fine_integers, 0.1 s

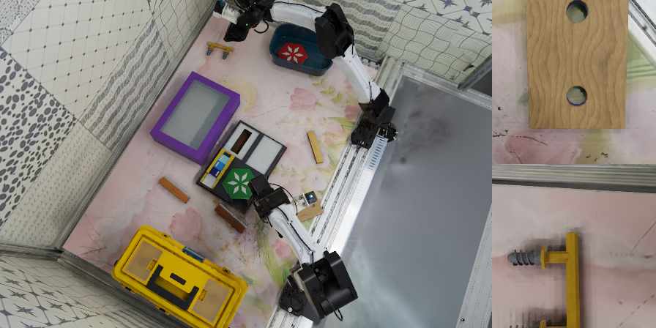R 608 -371 70, 58 23 -78, 17 -97 -15, 26. L 135 141 69, -22 -25 -94, -75 66 0, 86. Camera 158 376 1189, 14 -28 -95, -89 -45 0
60769,-37078,7013,-27804,-1735,-9336,2593,13523,14139,6893,11661,-25706,2051,8620

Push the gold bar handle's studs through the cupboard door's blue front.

60679,-36913,6843,-27802,-1855,-9304,2508,13540,14135,6902,11681,-25689,2048,8706
